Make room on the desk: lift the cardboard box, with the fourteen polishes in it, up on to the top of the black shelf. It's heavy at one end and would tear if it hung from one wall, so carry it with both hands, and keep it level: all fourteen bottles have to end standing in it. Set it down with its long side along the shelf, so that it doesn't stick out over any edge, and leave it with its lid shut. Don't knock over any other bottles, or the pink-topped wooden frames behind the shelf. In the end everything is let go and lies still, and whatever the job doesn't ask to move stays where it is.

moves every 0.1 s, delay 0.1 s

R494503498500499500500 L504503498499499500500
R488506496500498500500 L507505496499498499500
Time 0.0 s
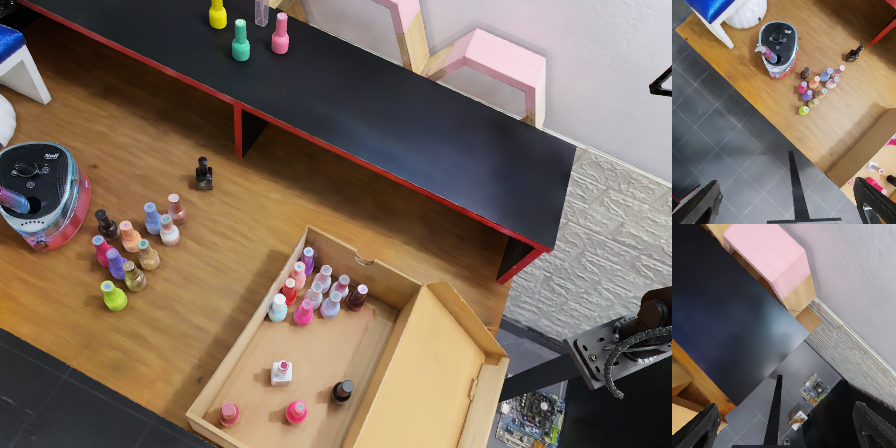C560 R639601372483588543593500537093 L432601294483587547595501532093

R476512491499496499494 L514510492498496498495
R468515486499495499494 L520510489498494498495
R470512486501496499500 L520508488499493498500
R472511487502498500494 L521509486499491498495
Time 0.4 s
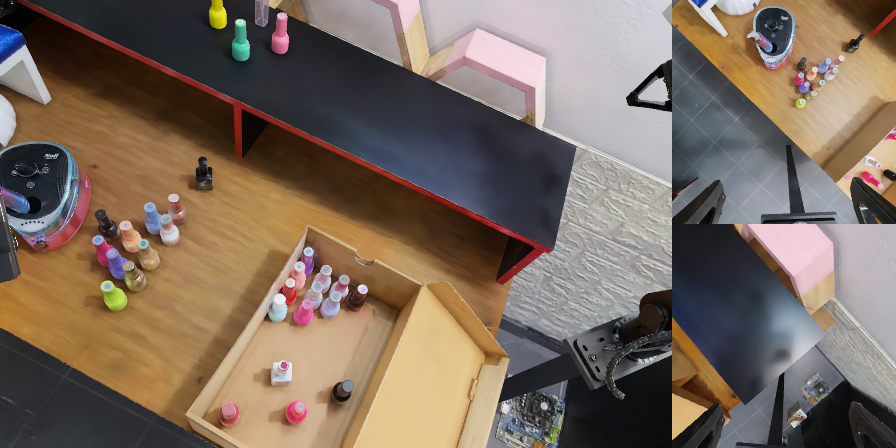C560 R631605369480590539589501545088 L436605292485589543595500532089

R471512489502498500494 L522513485498489497495
R468513488502498499500 L525516484497489497500
R466515488501498499495 L524516483497488497494
R466515489502498499495 L524516483497486497494
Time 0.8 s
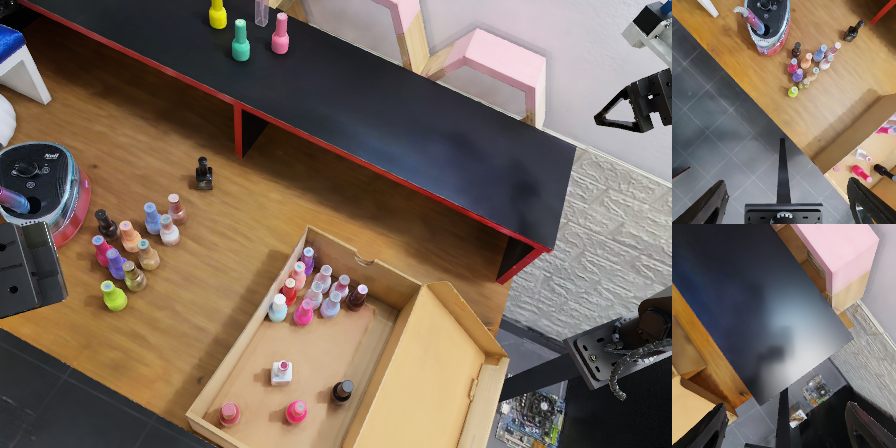C560 R619611364478590536585500552082 L445610289485591540593499537083

R468514490502498500500 L523516482497486497500
R467515490502498500494 L523517481496486497494
R466516491501498500495 L522518480496485497494
R465518491501498499500 L522518479495485497500
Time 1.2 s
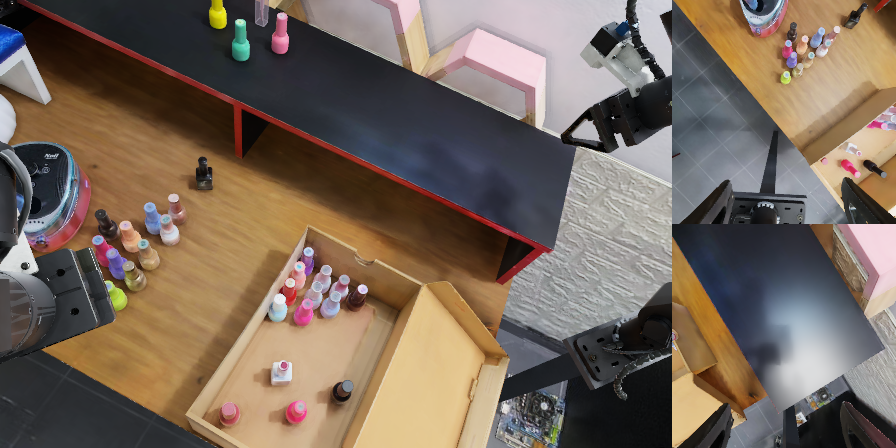C560 R608616359475590535581500559075 L454616285485592536590497543075

R464520492500498498495 L522518479495484497495
R464521492500498498495 L522518478495484497495
R465520492500498499500 L521518478495484497500
R465520491501498499494 L520519477495484497494
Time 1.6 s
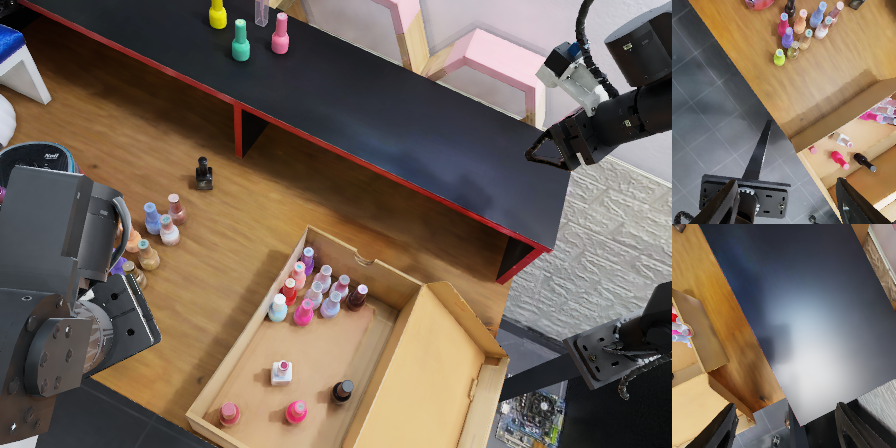C560 R597621355474591532577500564069 L462621282486594531587496550069

R464520490501497499494 L519519478495484497494
R464520490501497499500 L519518478495484498500
R464521491501497498494 L519518479495484498494
R464521491501497498495 L520518479495484498494
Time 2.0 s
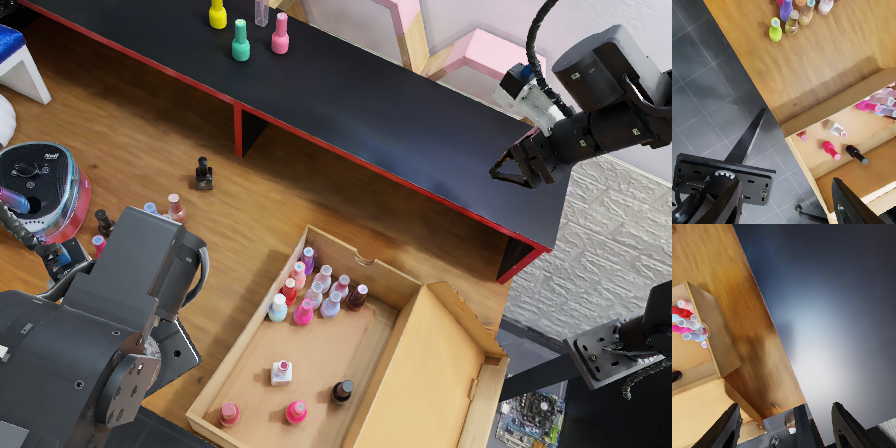C560 R583628350472592528572500570063 L473628276489596525582495558062

R463520491501497499500 L519518480495484498500
R462517491501496500495 L519519481495484499495
R460513491502496501495 L520519482495484499495
R459511492502496501500 L521520483494484498500
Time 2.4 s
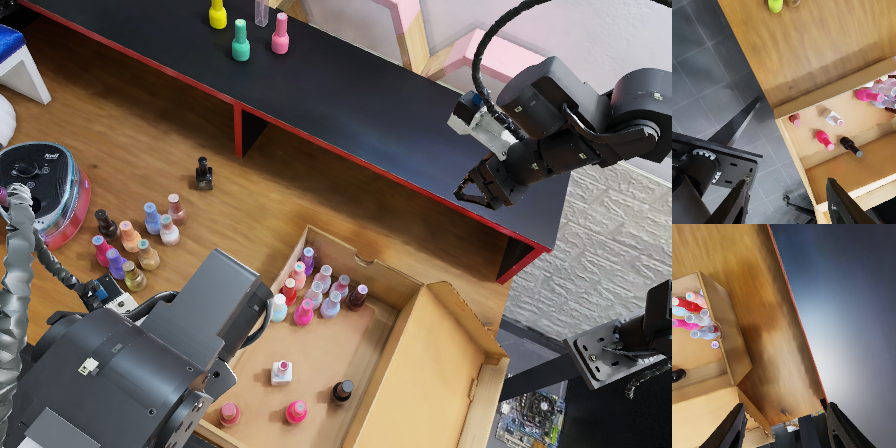C560 R572636345473593525567499575056 L481634271490597520576494565055

R457511491502496501494 L521520483494484498494
R458513491502496501494 L522520482494485497494
R459514490502495500500 L523520481494486497500
R460515490501495500495 L521522482494486497495
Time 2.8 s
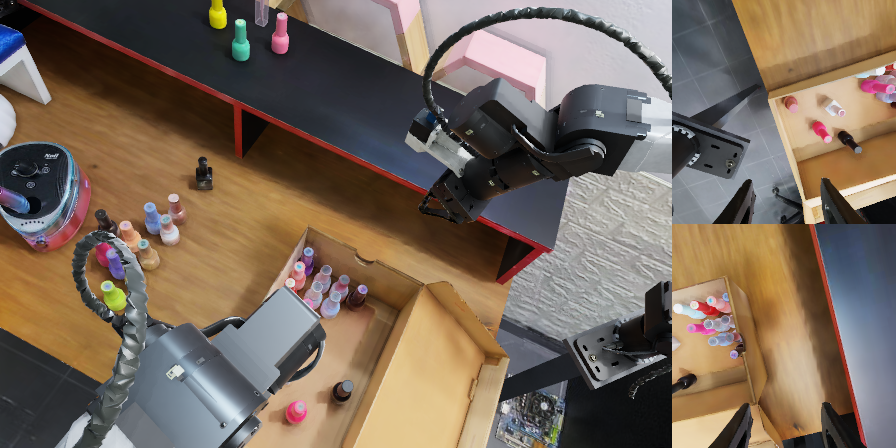C560 R560642341472593522561500579049 L490640268491598515569495572048

R459515490501495500495 L518524484494485497495
R461515490501495500500 L515525486493486497500
R465522491501494500500 L511529488493486497500
R469528492500493500500 L509533490493487497500
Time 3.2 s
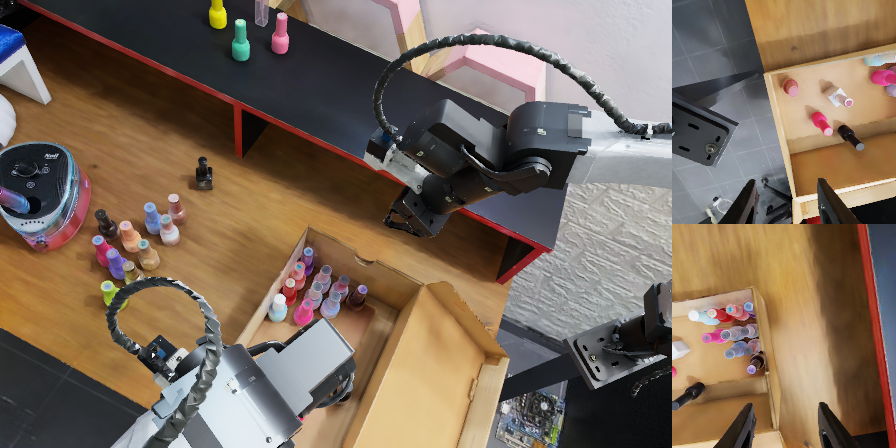C560 R548648338471594520556499583045 L496648264494599510561496579043

R475528494500494500500 L506532491494489498500
R480528496500493500500 L504527493495491498500
R484523497500493501500 L503521495496493498500
R487520498500494501500 L500517495496494498500
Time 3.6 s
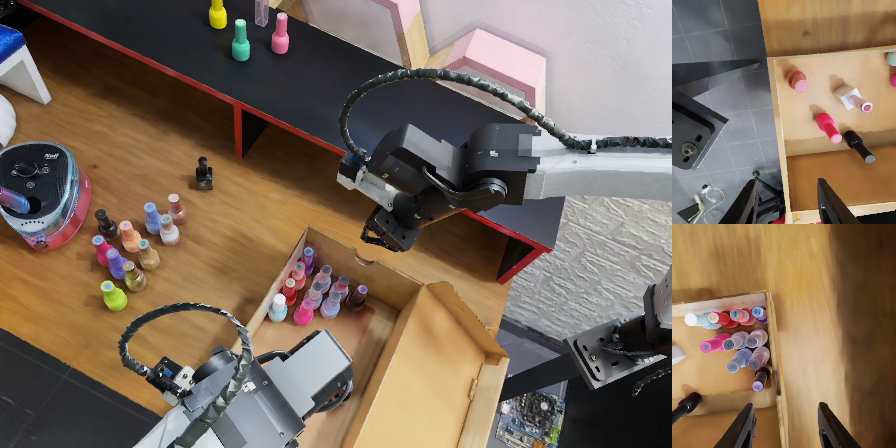C560 R542657337472594518552499586045 L499658263496600506554497584043

R492521498500495500500 L498514495496495499500
R496523497500495499500 L497512495496496500500
R499522497499496498500 L496509495496496501500
R500520498499497498500 L495508494496496502500
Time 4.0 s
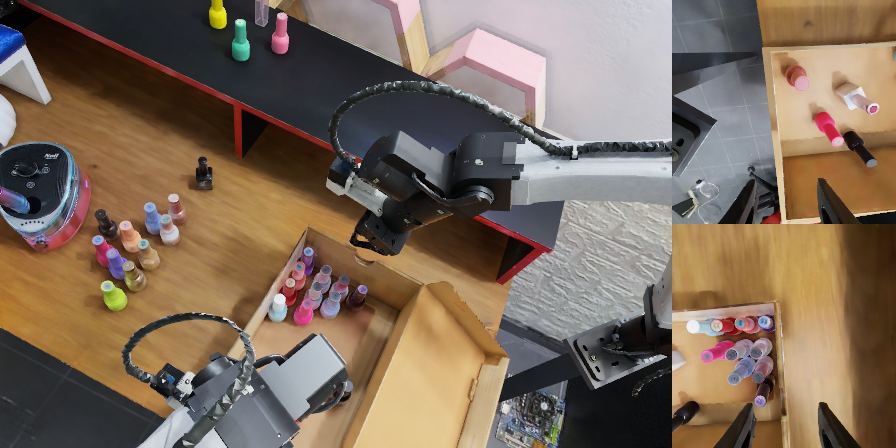C560 R539661337469593517548500588045 L500662263500600505552496586043

R499518498499497498500 L494508494495496502500
R501518499499497498500 L493508493495496502500
R501519499499497497500 L493508493495497502500
R502519499499497497500 L494507492495497502500
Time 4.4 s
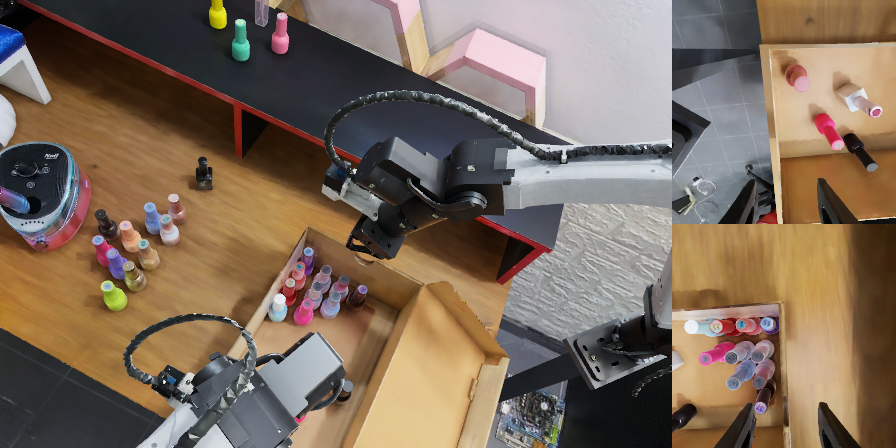C560 R537663336468593516547501589045 L500664263501600504550496586043

R502516498500498497500 L494505493496497502500
R503513498500498497500 L493504493496498503500
R504510498500499497500 L492503493496498503500
R504510500 L492502493496498503500
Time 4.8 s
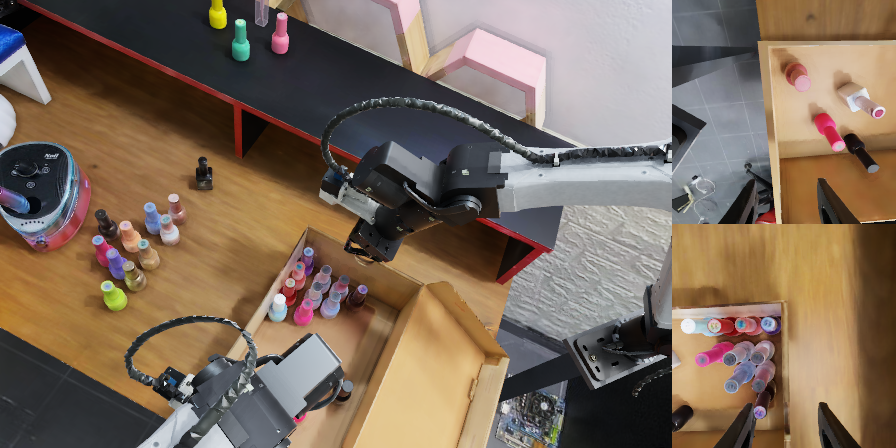C560 R537666336467593516545501589045 L501665263502600504549496587043

R505510500499499497500 L492502492496498504500
R505510500499499497500 L492502492496498504500
R504510499499499497500 L492502492496498504500
R504510498499499497500 L492502492496498504500
R504510498500499497500 L492502492496498504500
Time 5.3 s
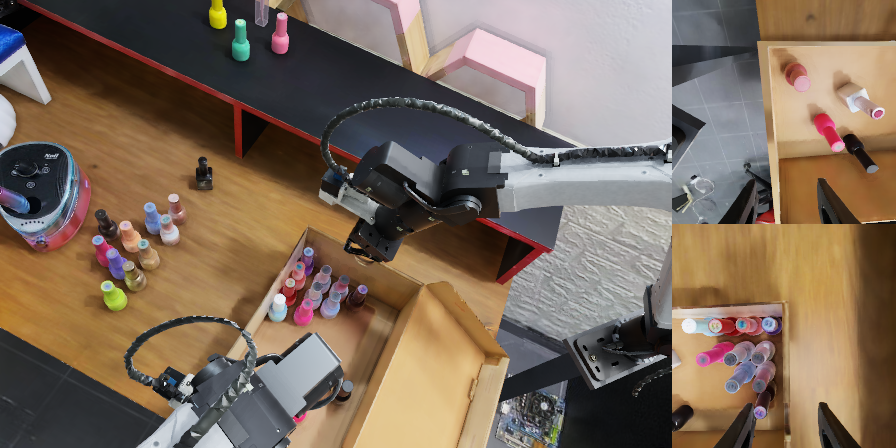C560 R537666336467593515545501590045 L501665263502600504549496587043

R504510498500499497500 L492502492496498504500
R504510499500500497500 L491502492496498504500
R505510499499500497500 L492502492496499503500
R505510500499500497500 L492501493496499503500
R505510499500500497500 L492501492496499503500
R505510499499500497500 L493501493496499503500
R505510499499500497500 L492501493496499503500
R505510499500500497500 L492501493496499503500
R505510498499499497500 L492501493496499503500
R505510499499500497500 L493501493496500503500
R505509500500500497500 L493501493496500503500
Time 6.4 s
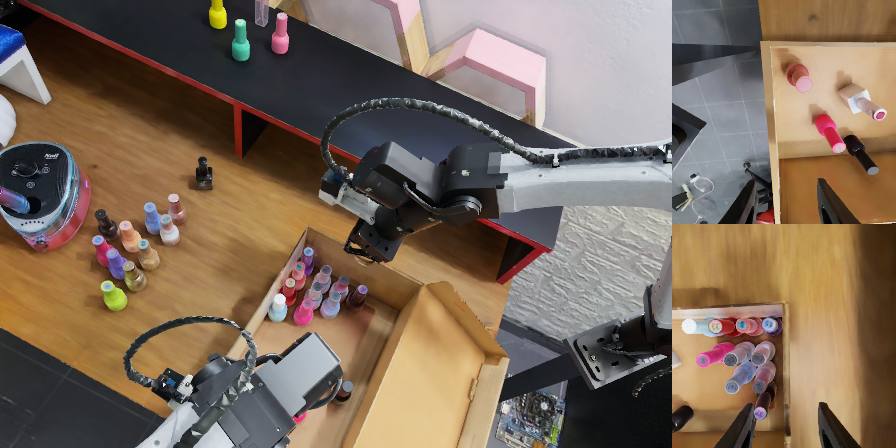C560 R537666336467593515545501590045 L500666263502600503548496588043

R505509498500500497500 L493501493497500503500
R505509499500500497500 L494500494497500503500
R505509500499500497500 L494500495498500503500
R505509500500500497500 L494500495498500503500
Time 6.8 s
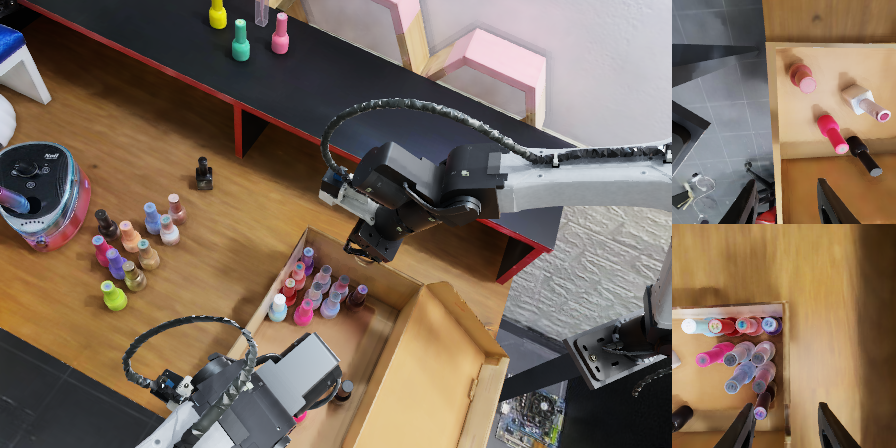C560 R537666336467593515545501590045 L500666263501600502548498588043

R505509499500500497500 L495500495498500502500
R505509499500500497500 L495500495498500502500
R505513500500500497500 L495505495498500502500
R504517500500500497500 L495510495498500502500
R503527501499500497500 L495520496498500502500
R502533501499500496500 L497525498
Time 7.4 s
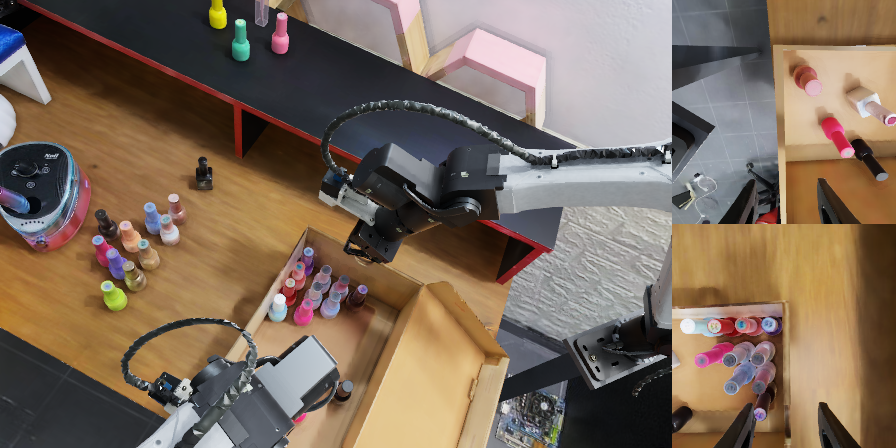C560 R537667336467593515545501590045 L499668262500600501548499588043

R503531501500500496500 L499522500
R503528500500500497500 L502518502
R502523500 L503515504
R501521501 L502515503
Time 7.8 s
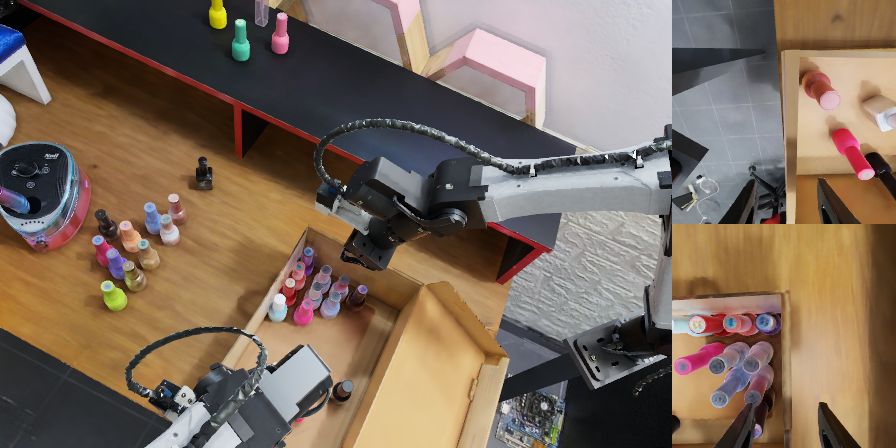C560 R537674336469594515545500590045 L498674261498600500548501588043

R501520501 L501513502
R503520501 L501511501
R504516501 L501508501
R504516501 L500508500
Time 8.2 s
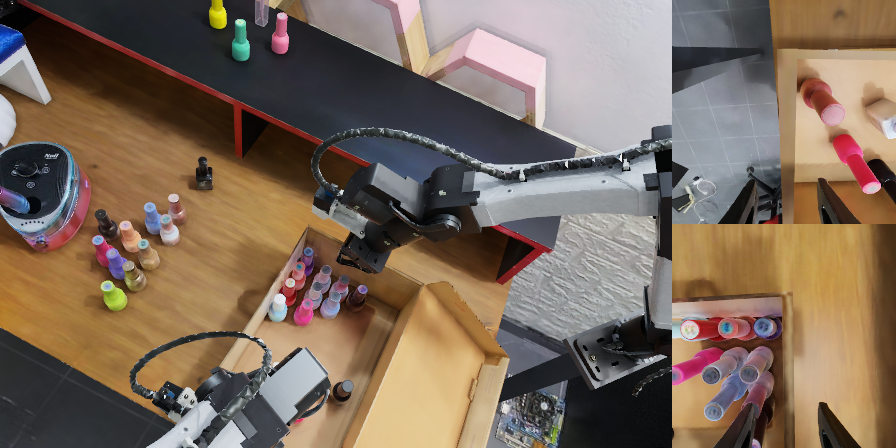C560 R536677336468593515545501590045 L498678261499600500548500588043

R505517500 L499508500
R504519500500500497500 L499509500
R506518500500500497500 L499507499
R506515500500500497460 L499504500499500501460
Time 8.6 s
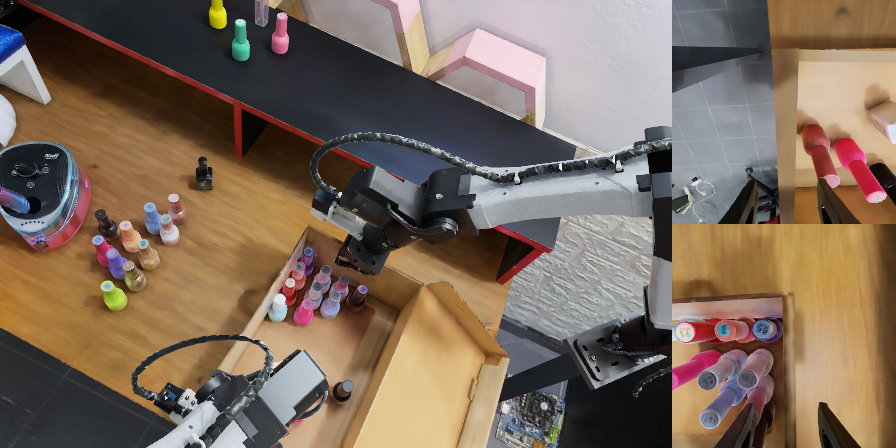C560 R535679337467593515545501590045 L498681261499600501548500588043

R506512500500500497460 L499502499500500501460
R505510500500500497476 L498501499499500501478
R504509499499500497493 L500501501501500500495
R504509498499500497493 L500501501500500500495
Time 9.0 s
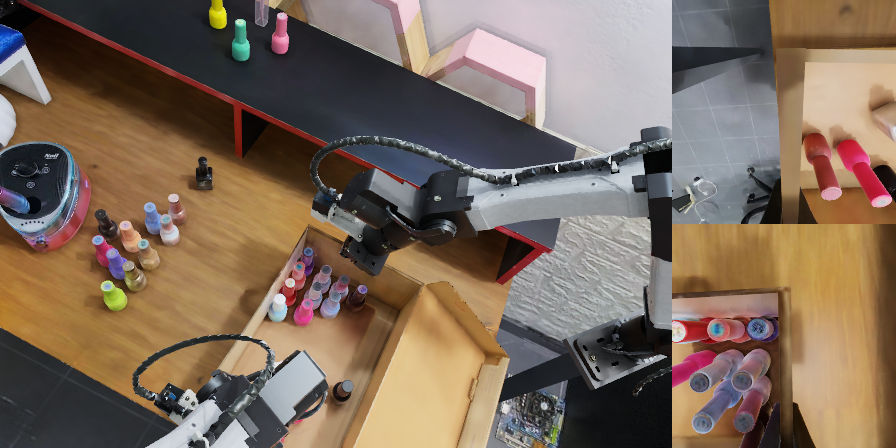C560 R536680337468593516545500590007 L498682261499600500548501588007

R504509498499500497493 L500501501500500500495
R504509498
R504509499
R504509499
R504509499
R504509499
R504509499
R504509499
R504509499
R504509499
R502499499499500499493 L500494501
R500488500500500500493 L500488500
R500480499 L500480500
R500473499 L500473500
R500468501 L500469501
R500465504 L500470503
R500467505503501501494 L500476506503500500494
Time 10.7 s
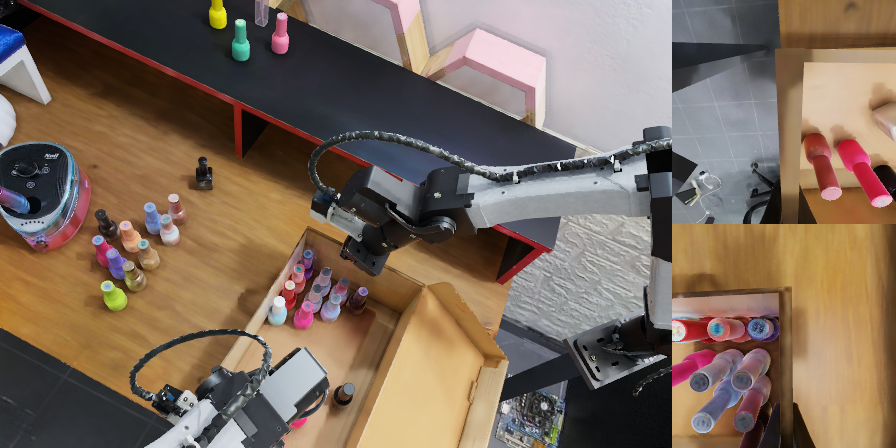C560 R535679336468594513544503590007 L498678259499600496548504588007

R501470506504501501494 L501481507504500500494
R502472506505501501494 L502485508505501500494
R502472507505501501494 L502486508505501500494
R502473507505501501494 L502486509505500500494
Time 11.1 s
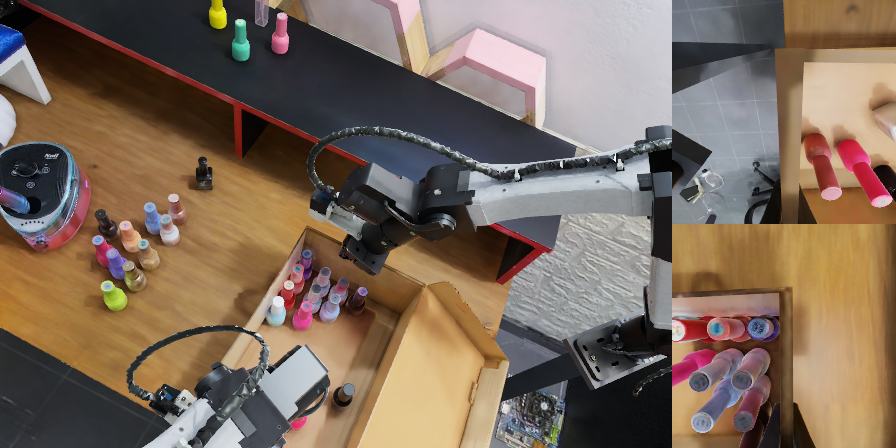C560 R535678335468594512543504590007 L498676259499600495548505588007

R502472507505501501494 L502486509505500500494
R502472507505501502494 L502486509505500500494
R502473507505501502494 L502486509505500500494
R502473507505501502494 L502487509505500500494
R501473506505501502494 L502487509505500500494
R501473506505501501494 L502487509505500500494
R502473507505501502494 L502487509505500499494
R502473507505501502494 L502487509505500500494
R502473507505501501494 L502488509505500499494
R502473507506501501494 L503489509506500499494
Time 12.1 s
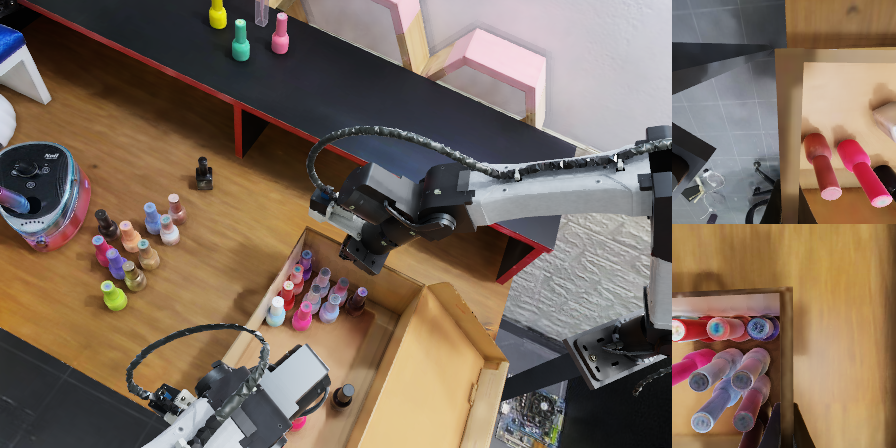C560 R535678335468594511543504590007 L498675259498600495548506588007

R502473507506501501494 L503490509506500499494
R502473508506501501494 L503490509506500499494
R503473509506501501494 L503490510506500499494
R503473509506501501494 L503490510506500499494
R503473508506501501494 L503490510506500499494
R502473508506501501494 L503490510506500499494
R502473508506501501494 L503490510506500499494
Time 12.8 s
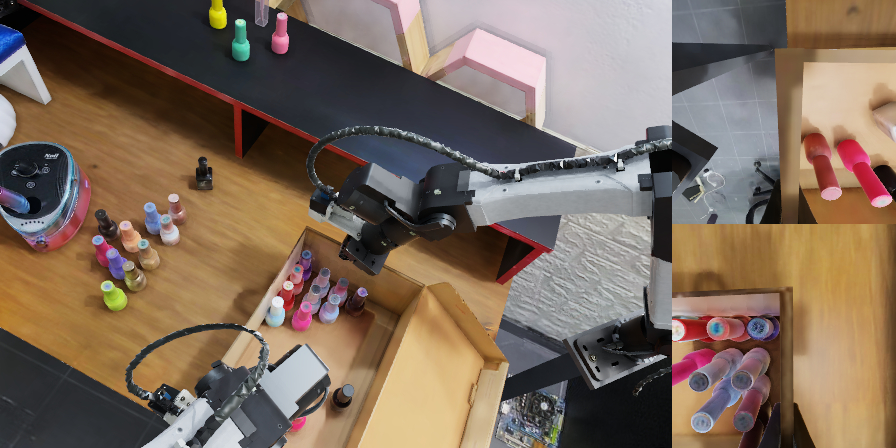C560 R535678335468594511543504590007 L497675259498600495548506588007

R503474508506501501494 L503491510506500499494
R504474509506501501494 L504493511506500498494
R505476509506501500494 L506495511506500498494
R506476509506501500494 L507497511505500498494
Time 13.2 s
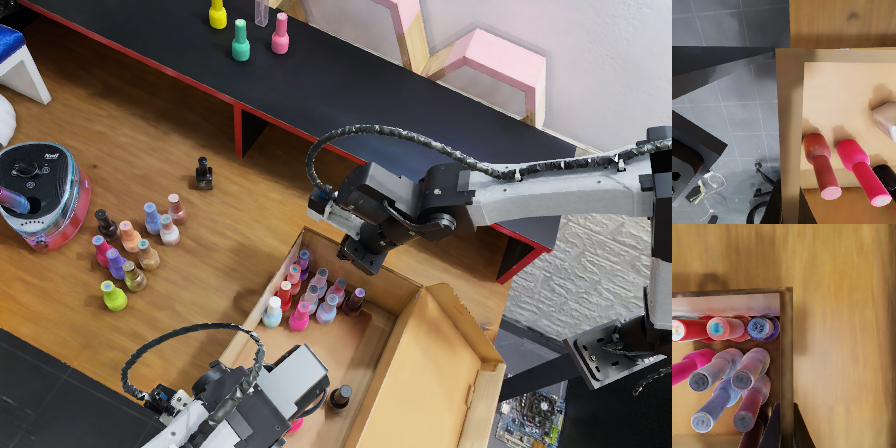C560 R534677334467594510543505590007 L496673258497600495548506588007

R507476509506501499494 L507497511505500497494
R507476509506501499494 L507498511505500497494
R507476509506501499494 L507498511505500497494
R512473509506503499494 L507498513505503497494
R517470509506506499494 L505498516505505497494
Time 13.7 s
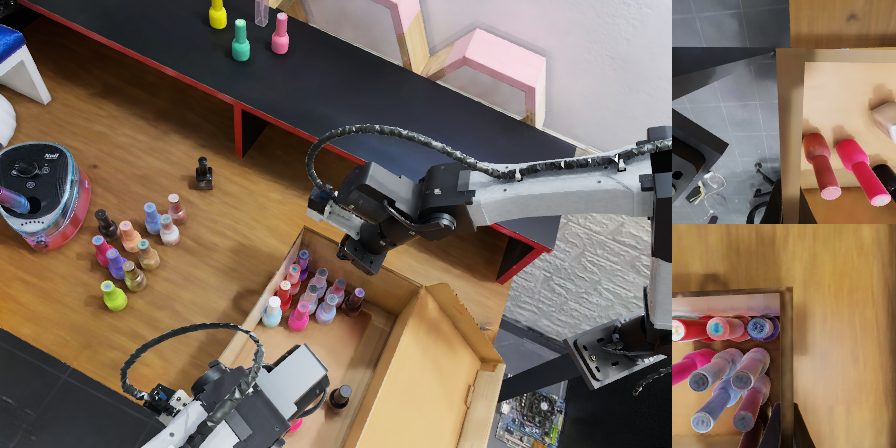C560 R534677334467594511544505590007 L496673258497600495548506588007

R524469508506510499494 L503499521505509497494
R529471506505513500494 L500500524504512498494
R534476502504516500494 L499501527503515499494
R538480500504518501494 L498503528502517499494
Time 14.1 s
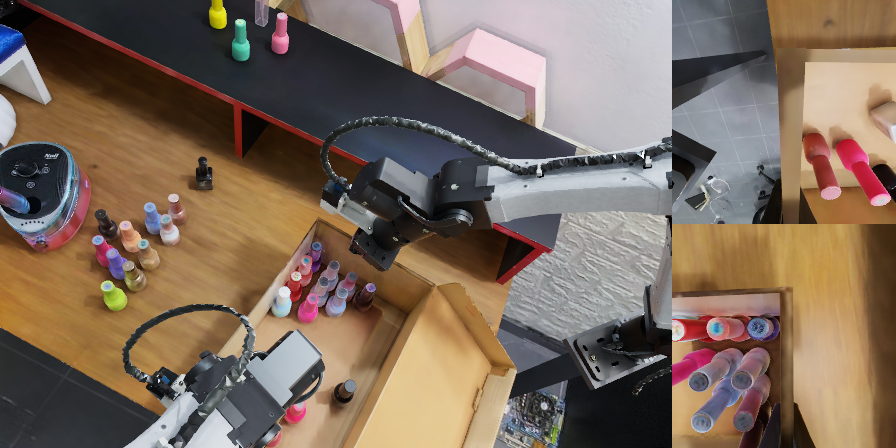C560 R540672335470594516551502586007 L496671263498600498555502583007

R541483498503520501494 L497505530501520500494
R542485497503522501494 L496506532501521500494
R542485494503524501494 L497505535501522500494
R543486492503525501494 L497506536501523500494
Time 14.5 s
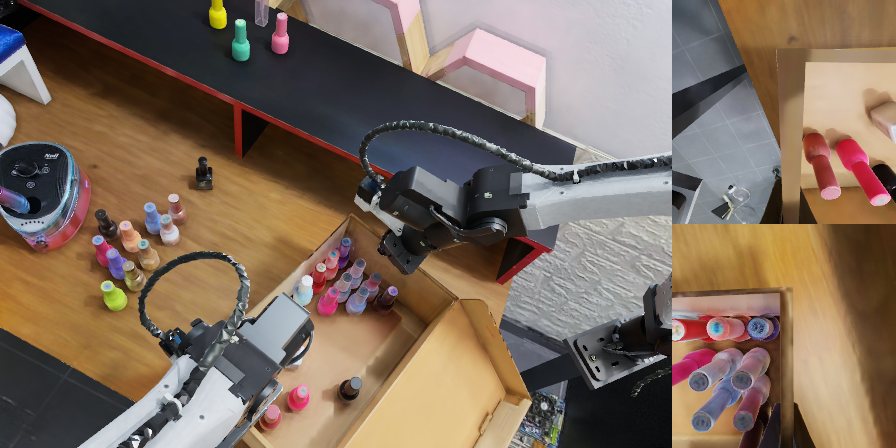C560 R551671335474594522566501575007 L495671271499600499570501572007

R543487489503525501494 L499506538500524500494
R543487488503525501494 L500506538500524500494
R541488487503525501494 L502507538500524500494
R539489486503524500494 L504507536500523499494
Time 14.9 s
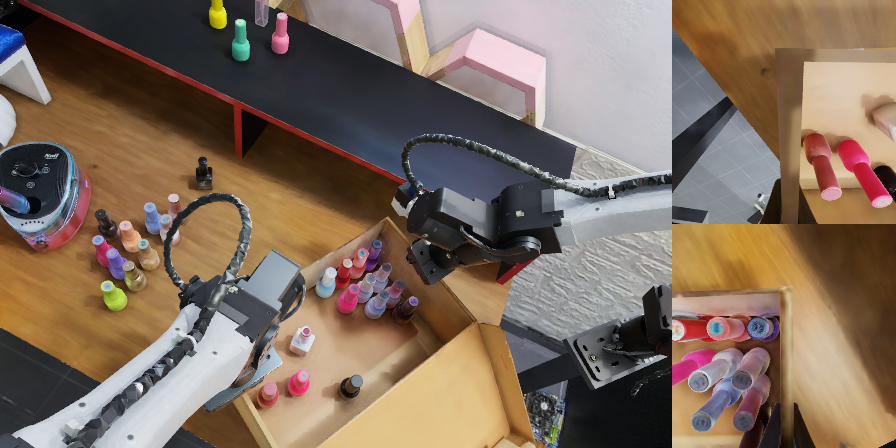C560 R563671331480594527582501558007 L494671282497600499584503554007

R536493486503523500494 L506510534499521498494
R533497486503521500494 L508513532499520498494
R529504487503519500494 L509518528499517498494
R526508489504517500494 L510522524499515498494
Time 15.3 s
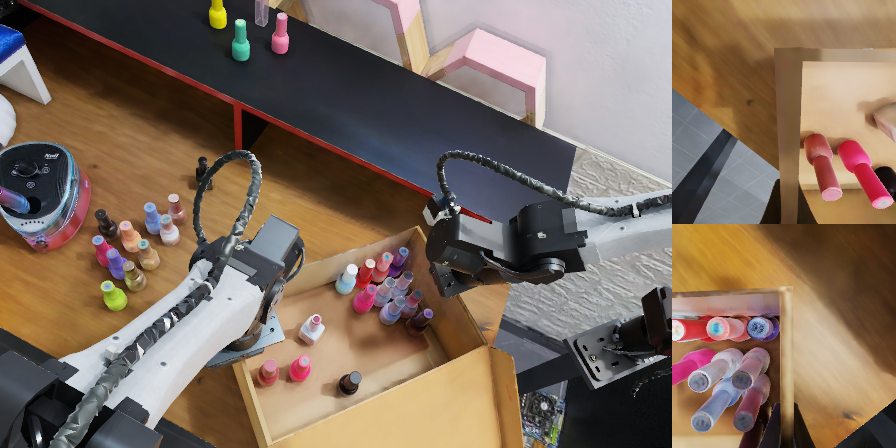C560 R572671325486594531592501540007 L494672292496600500594504535007

R519504495504512500494 L508519516499510497495
R515506499504508500494 L508520512500507497495
R511507501504506500494 L507520509500505497495
R510509500503505500494 L506521507499504497495
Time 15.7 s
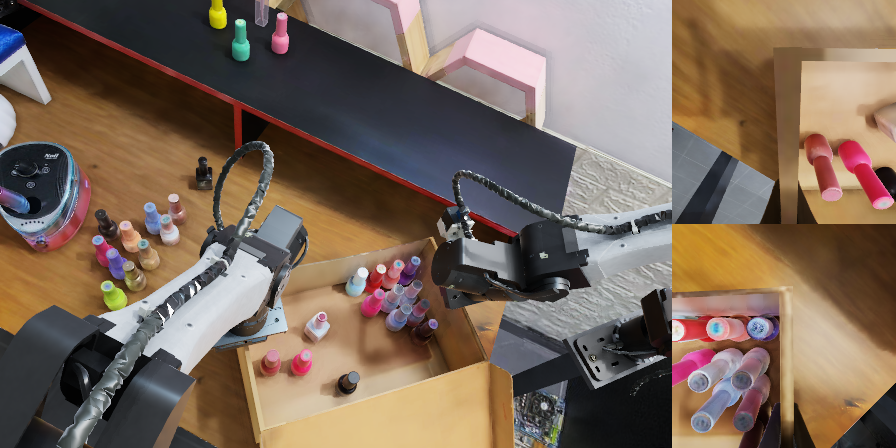C560 R576675323489594533595500530007 L495675298496600501597504525007

R509510500503504499494 L506521504498503497494
R506510500502503499494 L504520501498502497494
R505510501502502499494 L503519499498501497494
R505510501502502499494 L503520497497501497494
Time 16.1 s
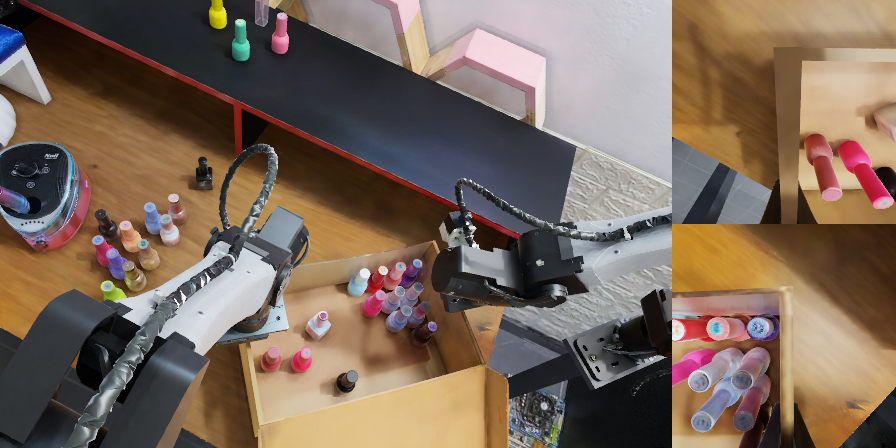C560 R577678322490594533596501527007 L496678300496600502597504523007

R506508501502502499494 L504519496497500496494
R507508501502502498494 L505520495497500496494
R506508501502501498494 L505521494497500496494
R507507501502501498494 L505520494497500496494
